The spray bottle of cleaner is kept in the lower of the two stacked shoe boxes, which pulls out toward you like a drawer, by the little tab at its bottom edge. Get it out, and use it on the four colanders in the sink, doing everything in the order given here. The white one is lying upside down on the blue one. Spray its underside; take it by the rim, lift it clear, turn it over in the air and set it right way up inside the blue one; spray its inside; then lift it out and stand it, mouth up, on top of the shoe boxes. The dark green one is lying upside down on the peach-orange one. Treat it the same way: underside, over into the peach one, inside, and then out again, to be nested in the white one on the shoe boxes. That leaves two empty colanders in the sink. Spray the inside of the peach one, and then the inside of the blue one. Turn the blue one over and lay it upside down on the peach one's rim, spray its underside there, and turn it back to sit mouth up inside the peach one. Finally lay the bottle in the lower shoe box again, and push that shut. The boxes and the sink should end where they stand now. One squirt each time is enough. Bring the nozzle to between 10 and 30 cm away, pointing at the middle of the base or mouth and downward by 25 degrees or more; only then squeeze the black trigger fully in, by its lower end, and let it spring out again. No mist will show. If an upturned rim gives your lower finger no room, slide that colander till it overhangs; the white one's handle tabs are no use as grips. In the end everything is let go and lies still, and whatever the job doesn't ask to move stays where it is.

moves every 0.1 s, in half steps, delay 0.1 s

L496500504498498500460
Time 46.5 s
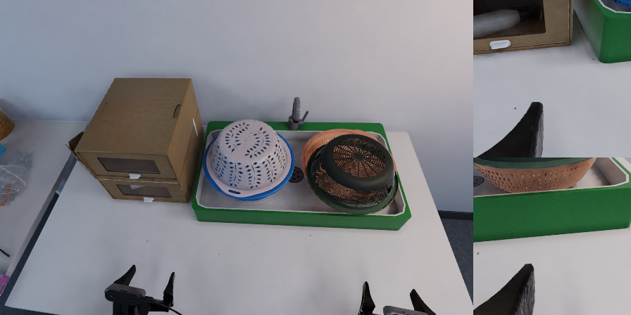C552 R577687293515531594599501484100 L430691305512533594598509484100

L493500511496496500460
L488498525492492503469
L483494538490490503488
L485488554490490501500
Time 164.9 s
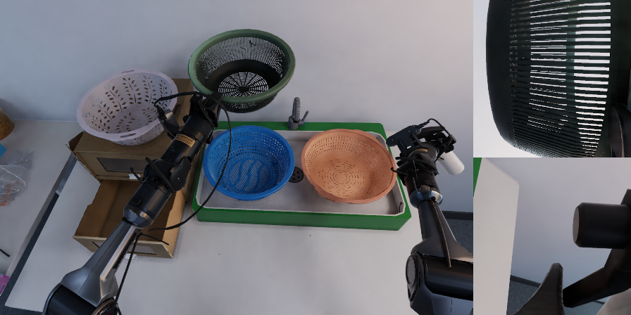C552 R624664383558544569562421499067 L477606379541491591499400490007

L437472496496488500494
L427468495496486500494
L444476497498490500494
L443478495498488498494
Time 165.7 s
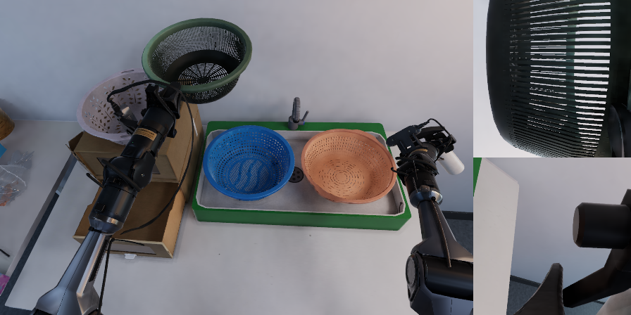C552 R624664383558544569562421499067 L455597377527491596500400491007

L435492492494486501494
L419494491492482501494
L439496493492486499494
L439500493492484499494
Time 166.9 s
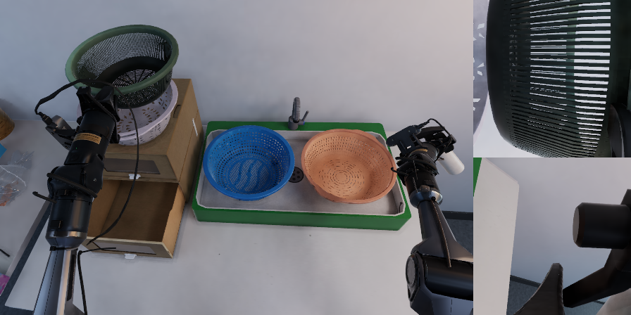C552 R624664383558544569562421499067 L420595372497497600501400497007

L470572501494490499494
L478566504496494498494
L486564505
L496556504
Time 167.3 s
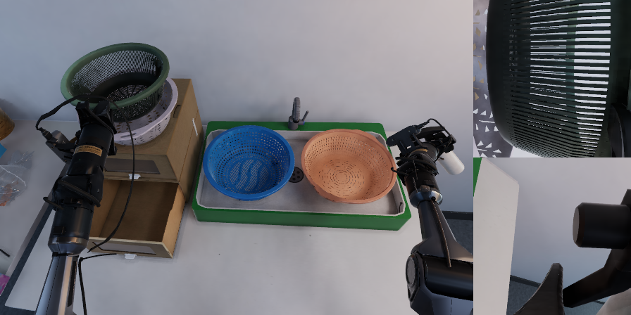C552 R624664383558544569562421499067 L416606372493501600501400501007

L500550502
L500542504
L500534504
L500528502
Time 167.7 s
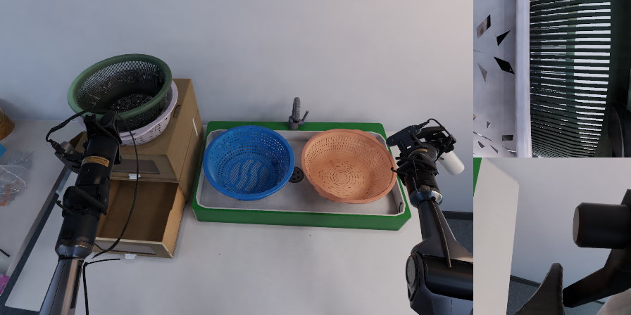C552 R624664383558544569562421499067 L416614372493501600501400501007

L500524502
L500522502
L498516502
L498516502
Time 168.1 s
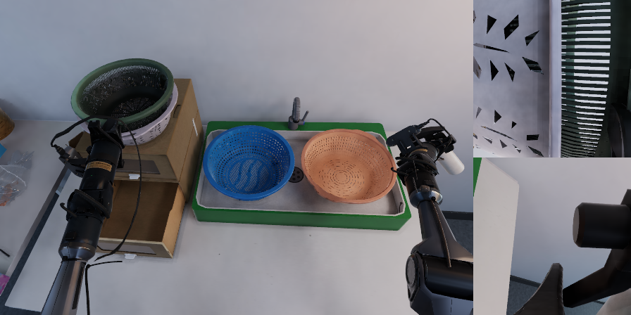C552 R624664383558544569562421499067 L416617371493500600501400500007

L500518502
L500522504
L500518504
L500510504
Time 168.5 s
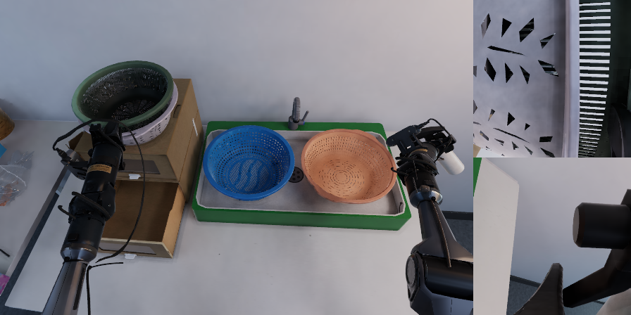C552 R624664383558544569562421499067 L416619371493500600501400500007

L500506504
L502508504
L502508504
L502506504
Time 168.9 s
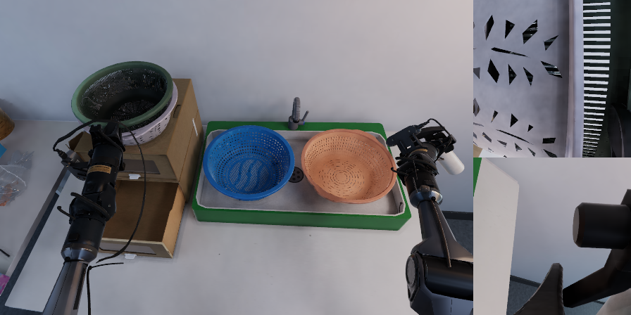C552 R624664383558544569562421499067 L416619371492499600501400500007

L502506504
L502506504
L502506502
L502506502
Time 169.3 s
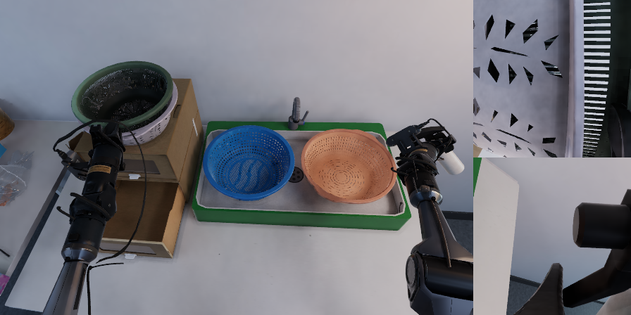C552 R624664383558544569562421499067 L416619371492499600501400499007

L502506502
L500504502
L500504502
hold
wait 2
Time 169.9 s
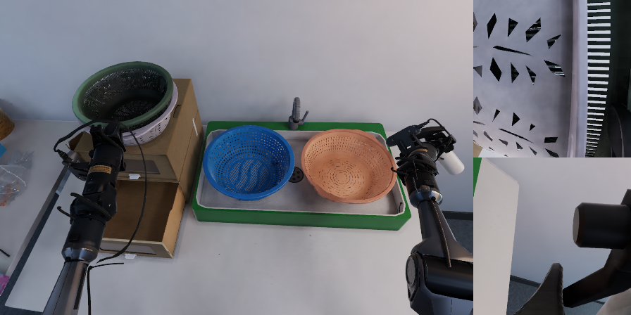C552 R624664383558544569562421499067 L416620371492500600500400500007

hold
L500502500498502500516
L500502500498502500516
L500500500498500500513
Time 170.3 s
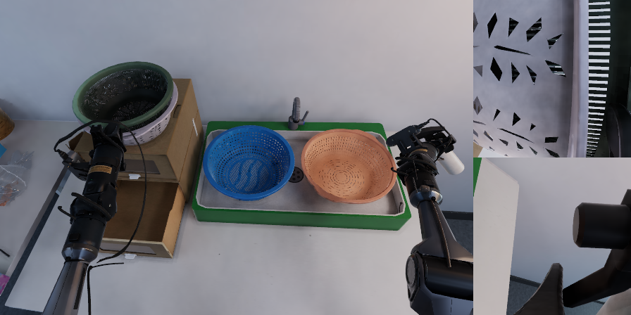C552 R624664383558544569562421499067 L416620371493500600500400500021

hold
hold
hold
hold
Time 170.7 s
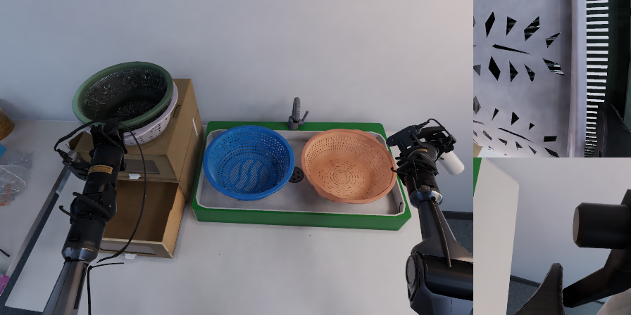C552 R624664383558544569562421499067 L416619371493499600501400499022

L499504488
L502504476
L503502466
L503504462
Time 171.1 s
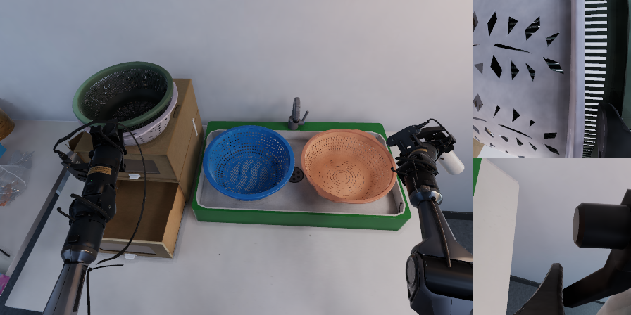C552 R624664383558544569562421499067 L416619369493500600501400500022

L503504464
L503506470
L502506474
L500506480
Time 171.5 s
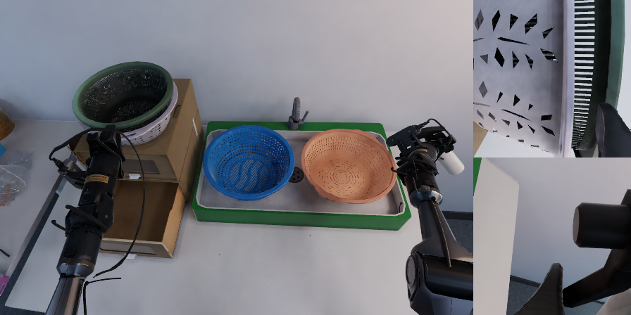C552 R624664383558544569562421499067 L416619364493499600501400500022

R500500500500500500480 L502506480
R500500500500500500480 L502508480
R500500500500500500487 L502508478
R500500500500500500494 L501506484
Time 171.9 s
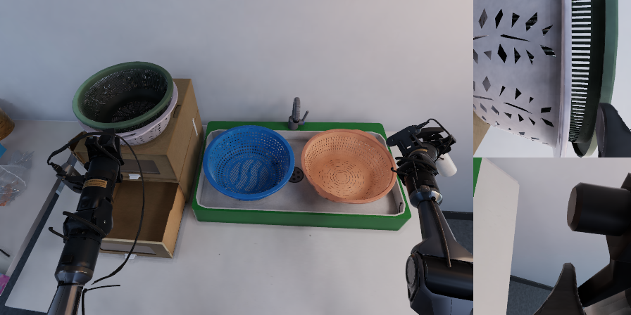C552 R624664383558544569562421499053 L417619362493499600501400500022

R500500500500500500494 L501506490
R500500500500500500494 L501506494
R500500500500500500504 L501506494
L500506496
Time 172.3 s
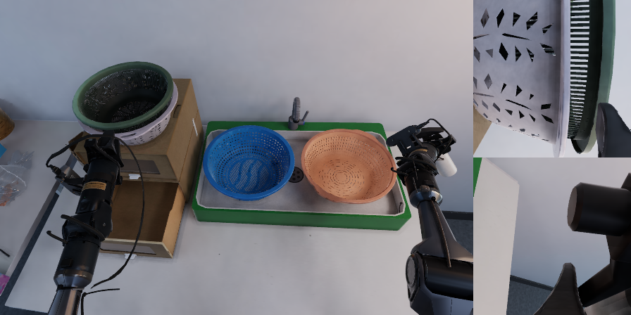C552 R624664383558544569562421499053 L417619361493500600501400500022

L500506496
L500506496
L502504498
hold
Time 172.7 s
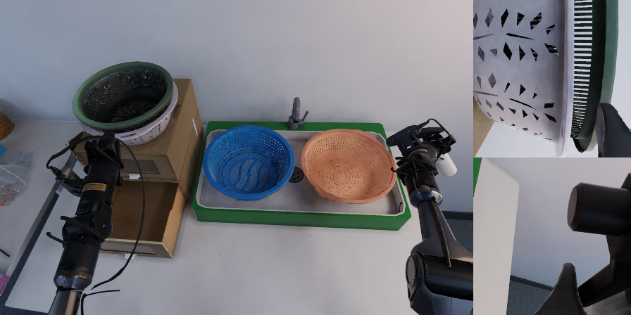C552 R624664383558544569562421499053 L417620360493500600501400500022

hold
hold
hold
hold
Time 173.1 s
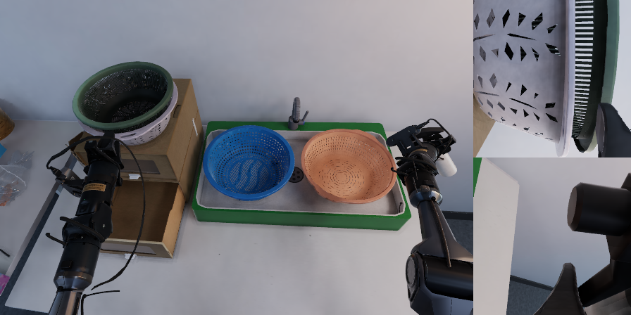C552 R624664383558544569562421499053 L417620360493500600501400500022

hold
R500500500500500500514 L512510501500504500512
R500500500500500500514 L522520500500508500512
R500500500500500500509 L540536502500512500507
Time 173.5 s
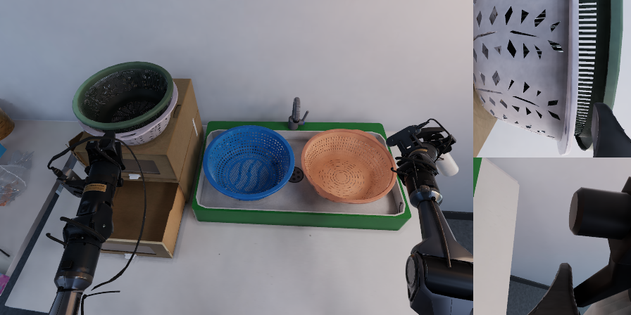C552 R624664383558544569562421499066 L418622360494502600501400502033

L555544503502516498500
L554540501504516500500
R490500503 L556542501504516500500
R481500508 L560546503504516500500
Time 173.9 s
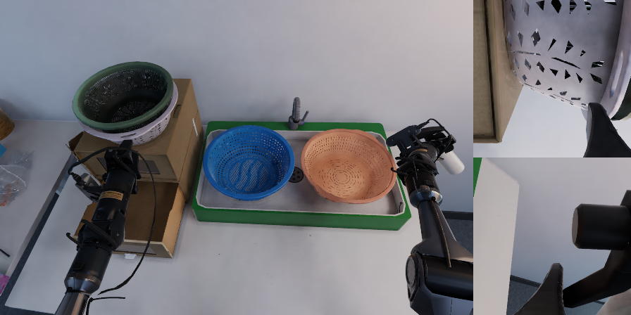C552 R624664383558544569562421499067 L427630360503503600500400503034

R473500510500498502500 L566550502502518500500
R481498508 L545536504502512500500
R467494513504498502500 L545538504502510500500
R447492519504496504500 L553542503502512500500
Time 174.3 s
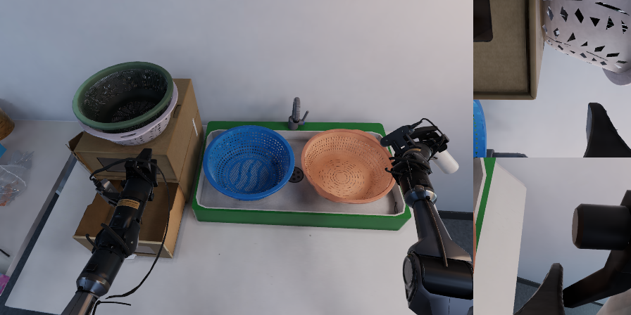C552 R620665384557545569561421501067 L436637359512503599501400503034

R430490524506494503500 L565554504502514500500
R446490521504496504500 L545540504500510500500
R444490521506496501500 L544540502500510500500
R440492520506496501500 L550542499500510498500
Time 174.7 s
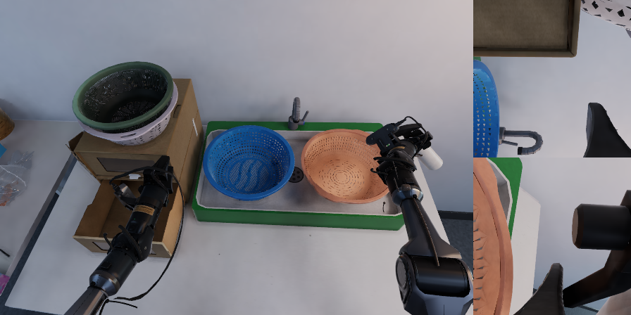C552 R610664387554544572562422502067 L445645359519504598501400504034

R424496523504494504500 L562554498500512500500
R442496519504496502500 L544540502502508500500
R440496520504494502500 L544540500502508500500
R436498520504496502500 L550544497502510500500
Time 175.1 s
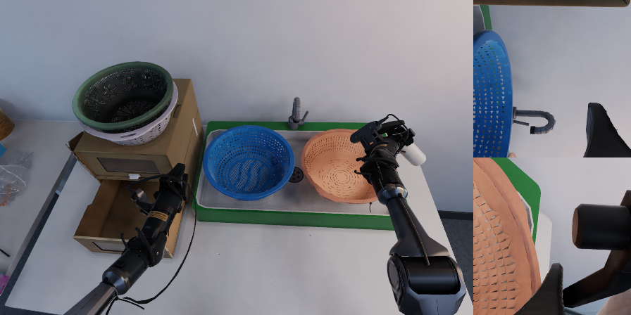C552 R598664390550543575562422504067 L453652358525505597501400505034

R424498523504494504500 L562554494500512500500
R443498517504496504500 L544542496500508500500
R439496518504496502500 L542544496500508500500
R435496518506496501500 L546548494500508500500
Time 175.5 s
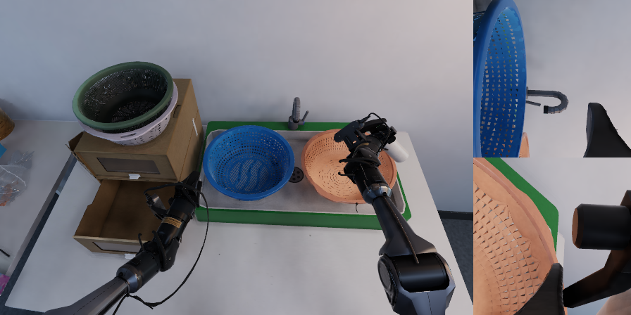C552 R587664393547543578562422505067 L462660357531506595502400506034

R424496521506494501500 L555560491500510500500
R441496515506496501500 L542544494500506500500
R437496516506494501500 L534548493500506500500
R433494514506494501500 L532556493500506500500
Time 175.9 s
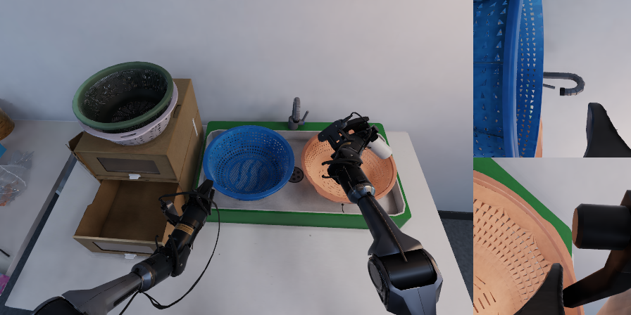C552 R575663395543541580562422506067 L469669355536508593503400507034

R421494515506494501500 L535570491498508500500
R443496511504496502500 L528552493500506498500
R439496512506496501500 L520544494500506498500
R435496512506496501500 L516542497
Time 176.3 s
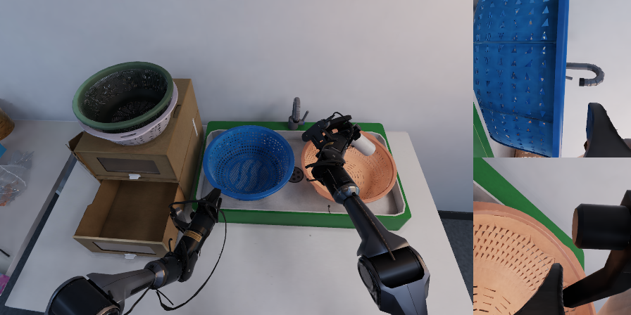C552 R564663397540539583562422507067 L473678354539510592504400509034

R431494512506496499500 L516546497500506500500
R443496509506496499500 L514536497
R451496508506496501500 L512526497
R461496508504496502500 L510518497
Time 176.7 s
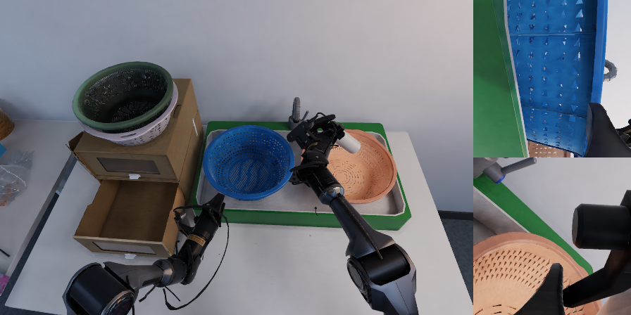C552 R553663398537537586561421508067 L475685353540511591505401510034

R468496507 L508514497500504500500
R472496505504498500500 L506512497
R476498504 L506510499
R478498504 L504512500
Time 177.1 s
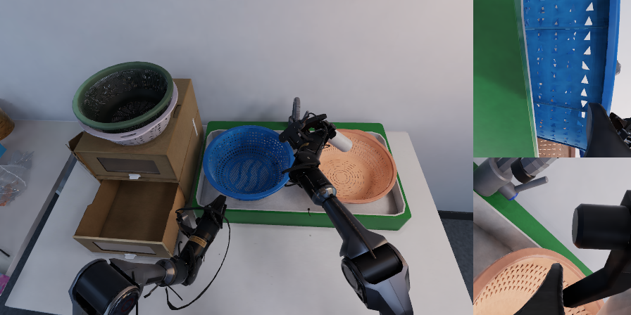C552 R548662399535535587560421508067 L476686353541511590505401510034

R482498504 L502508500
R482498504504500502500 L502504500
R482498504
R484498503
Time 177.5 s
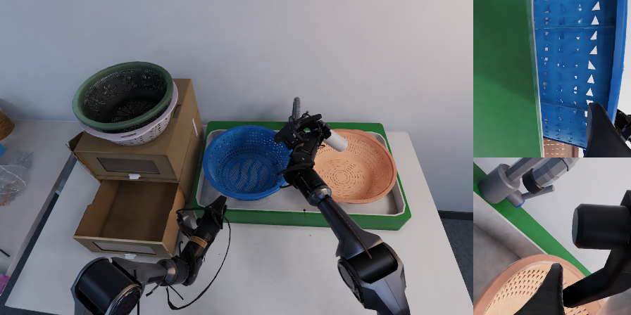C552 R544662399534535587560421508067 L476687353541511590505401510034

R490498503
R496498502
hold
R502498504
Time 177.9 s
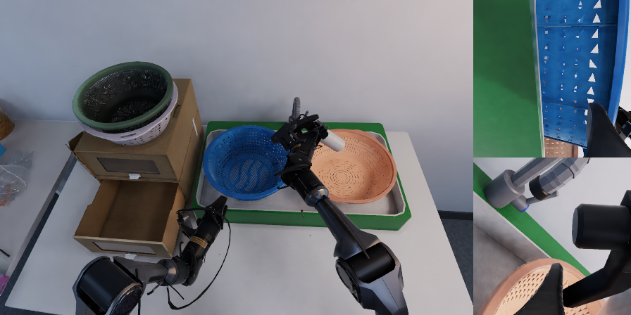C552 R543662399534534587560421508067 L476687353542511590505401510034

hold
hold
hold
hold
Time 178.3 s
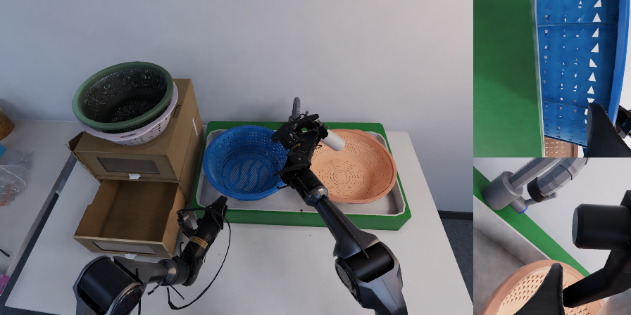C552 R543662399535534587561421507067 L476687353542511590505401510034

hold
R500500500500498500480
R500500500500500500480
R500500500500500500487
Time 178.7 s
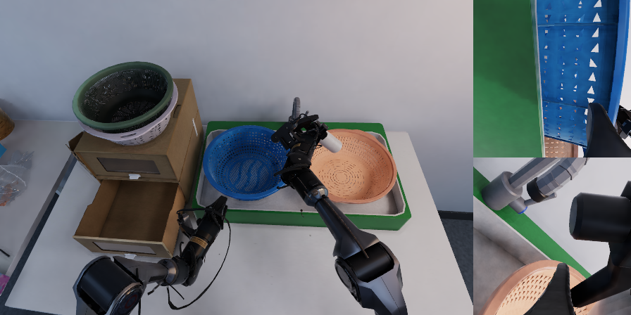C552 R543662400535534587561421507053 L476687353542511590505401510034

R502500500500500500494
R500500500500498500494
R500500500500500500494
R502500498500500500504
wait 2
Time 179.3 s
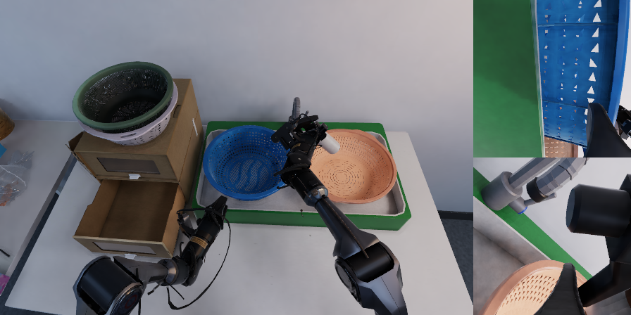C552 R544662399535534587561421507053 L476687353542511590505401510034

hold
hold
R500496500
R500496500
R500496500
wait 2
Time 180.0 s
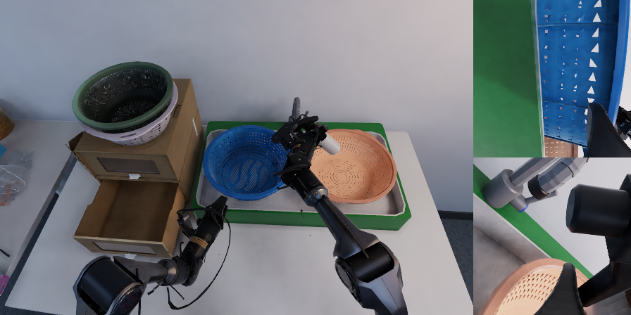C552 R544662399535534587561421507053 L476687353542511590505401510034

hold
hold
hold
R500500500500500500514 L507500513
R500500500500500500514 L512500527
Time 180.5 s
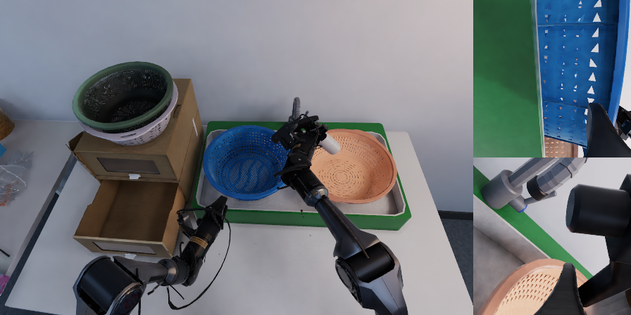C552 R544662399535534587561421507057 L476688353542511590505401510034

R500500500500500500509 L520496540
L522496548
R514494497500502500500 L520498542
R527490492498506500500 L517498535
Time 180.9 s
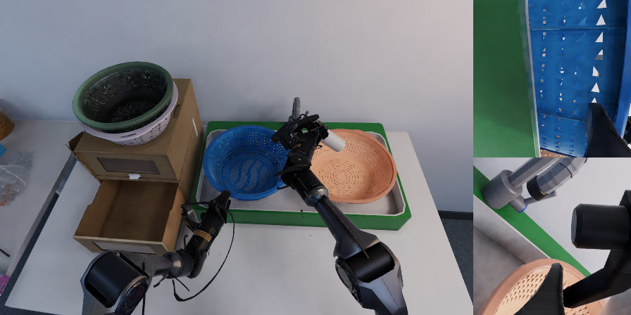C552 R544662399535534587561421507067 L479687359542510590504401509034

R551480483498512500500 L510500521
R568474476498516500500 L507500511
R572476471496516500500 L503500506
R576478469496518500500 L503498506
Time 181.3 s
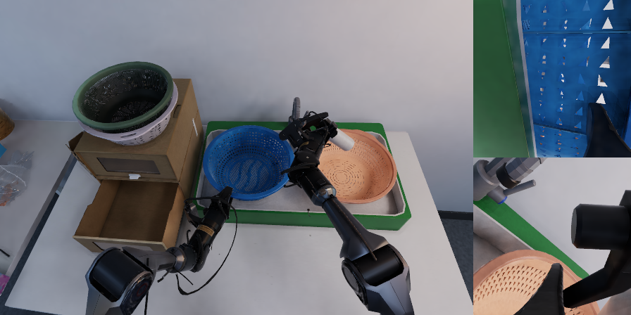C552 R552657397539533586562421502067 L480688361542510590504401510034

R579478467496518500500 L503498506
R581478465494520501500 L505498506
R560486473496516500500 L502498504
R560486473496516498500 L502498502500500500467
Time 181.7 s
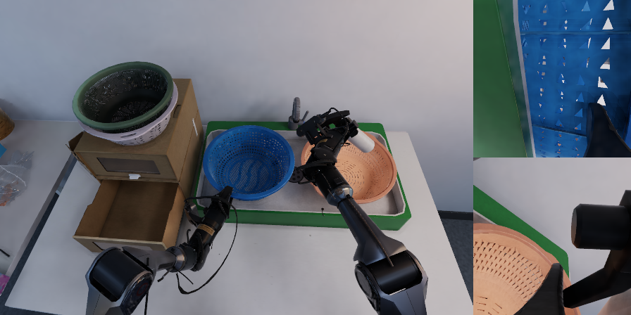C552 R565652392547534582562421497067 L481687362542511590505401510034

R563486468496516500500 L500498500500500500466
R575482465494518501500 L500498500502500500480
R558488473496514500500
R560488471496514500500 L500498498
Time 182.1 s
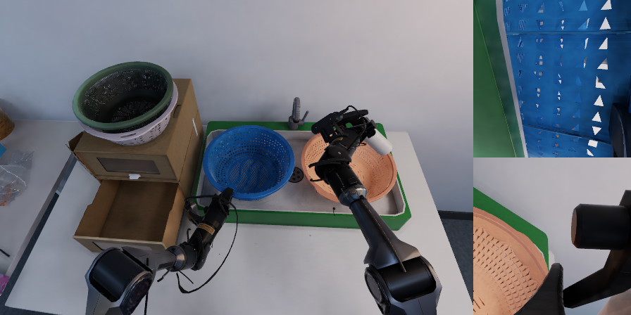C552 R575648388553534578561421492067 L481687362542510590504400509006

R563488466496516500500 L500492498504500500500
R575484461496518500500 L500488498506500497496
R556488471496514500500 L498488498
R555488469496514500500 L498478498508500495496
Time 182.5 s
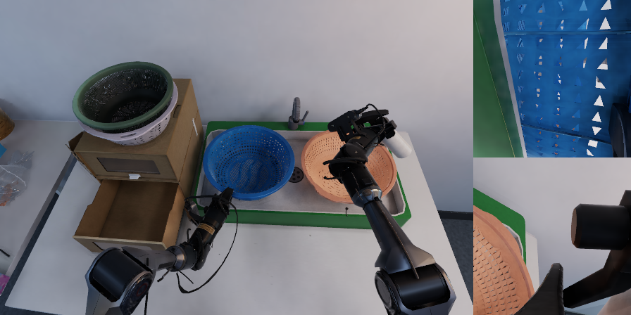C552 R585645383559534573561422487067 L481686362542509590504400508005

R561488464494514501500 L498470498512500495496
R573486459494518501500 L498462498513500493496
R555490469496514500500 L498466498511500493496
R555490467496514500500 L498468498510500495496
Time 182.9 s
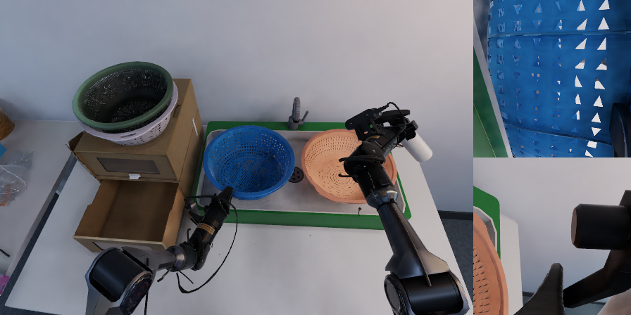C552 R595641378565534568559421483067 L481684362542506590503400505005

R561490464496514500500 L498470498510500495496
R570486457496516500500 L498466496511500493497
R551490467496512500500 L498468496510500495497
R551490467496512500500 L498468498510500495497
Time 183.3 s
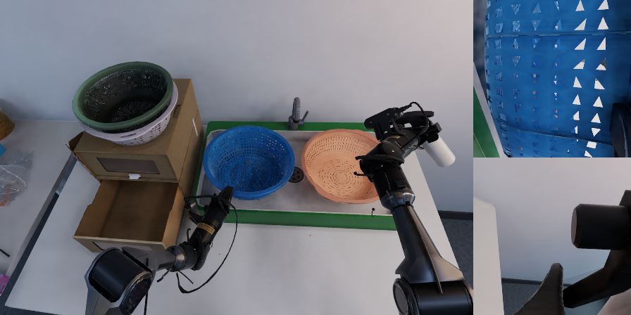C552 R605638373570533563558421478067 L481684362542505590503400505005

R555492465496514500500 L498468498510500495497
R563492462496516500500 L498468498510500495497
R551494467496514500500 L498468498510500495497
R542496472496510500500 L498468498510500495497
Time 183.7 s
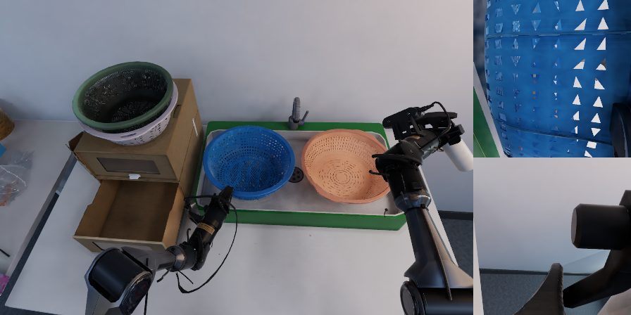C552 R614635368574533558555421474067 L481684362543505590503400504005

R534498475496508502500 L498472498510500495497
R530498477496508502500 L498478498508500495497
R526500482496506502500 L498484500506498495497
R521502486496506500500 L498490500
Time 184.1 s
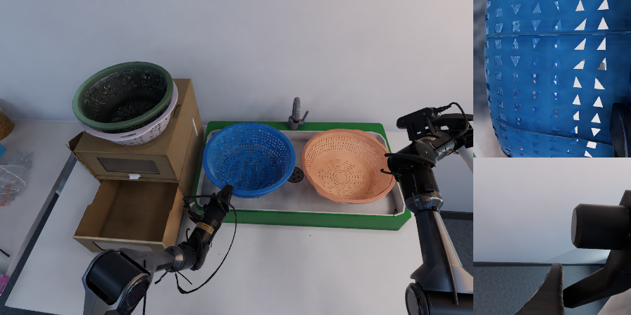C552 R619634364577533555555421472067 L481681362543502590501400501005

R517502488 L500496500
R515502489498504500500
R515500489
R515500489498504502500
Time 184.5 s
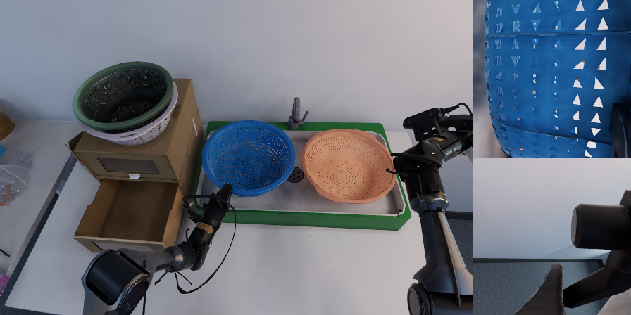C552 R622633362578533553554421471067 L481680362542501591501400500005

R513502491
R508504495
R502504498
R498504500
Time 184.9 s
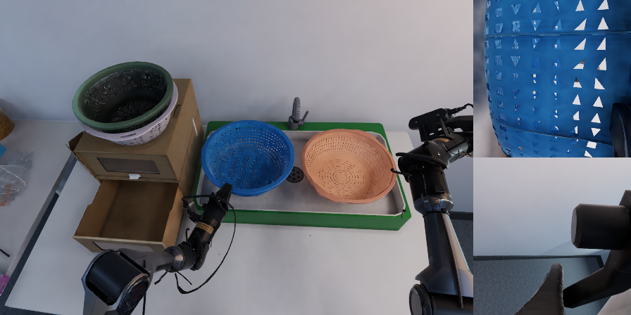C552 R624632361579533552553421470067 L480680362542501591500400501005

R498504502
R498504502
R498504502
hold
hold
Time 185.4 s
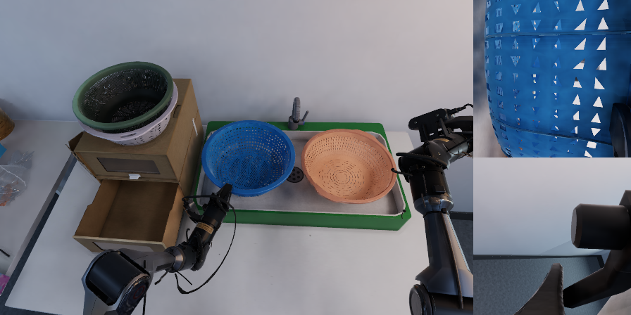C552 R624633361578534552554421471067 L481680362542501591500400501005

hold
hold
hold
hold
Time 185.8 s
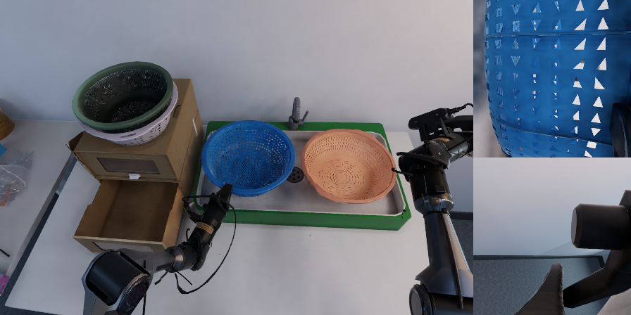C552 R624632361578534552554421470067 L481680362542501591500400500005

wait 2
L504492498502504502497
L510482495504508504497
L523460488509518505497
L535442483513526509497
L543430482515530511497
L547422486517532513497
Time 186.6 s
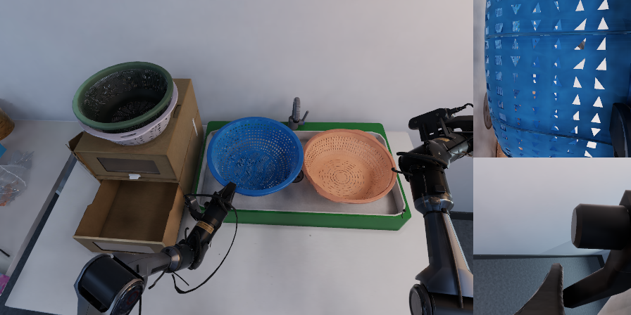C552 R624633361578534552554421471067 L486673359553496585503400494005

L537438491513524511497
L536440499515522513497
L538436503515522515497
L533440507515520515497
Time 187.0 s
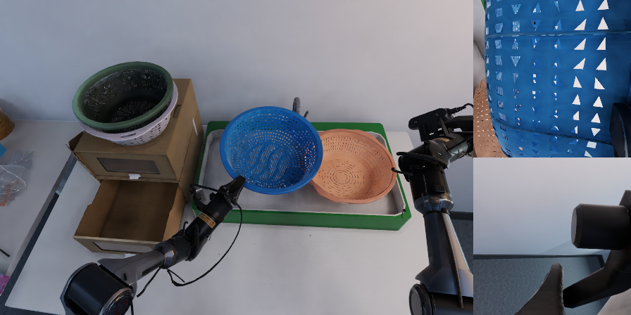C552 R624633361578534552554421471067 L493662358565492576506401485005

L537434507518520516497
L539430511522518520497
L529446511518512518497
L527448512522510520497
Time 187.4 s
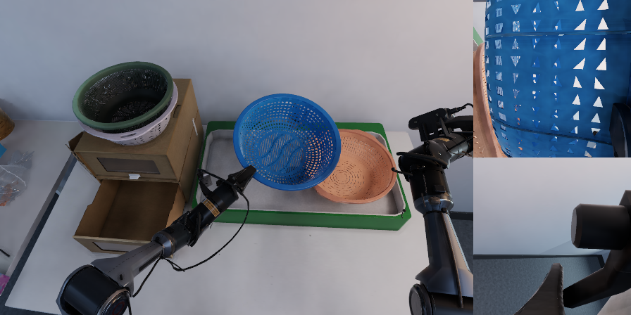C552 R624633361578534552554421471067 L500651359574489566511404472005

L525450512526510524497
L521456514531506527497
L517466514533502531497
L507488513542494538497
